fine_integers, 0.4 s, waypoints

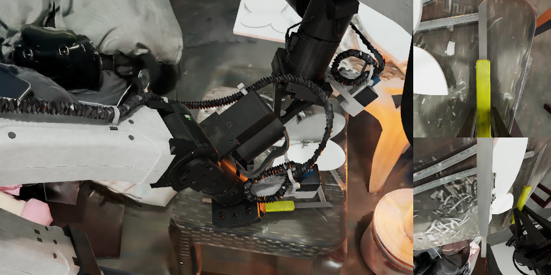R 286 -21 96, -37 27 -89, -93 -20 32, 0. L 166 3 26, 13 -33 -93, -98 -21 -6, 17. Camera -59 -22 582, 51 19 -84, 20 -98 -10
28618,-2097,9571,22959,-19620,-7189,0,16575,306,2595,22653,-18530,4688,1673

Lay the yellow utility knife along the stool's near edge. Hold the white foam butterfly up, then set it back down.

28696,-2201,9628,23001,-19575,-7171,0,16510,-661,1846,22103,-18711,4424,0
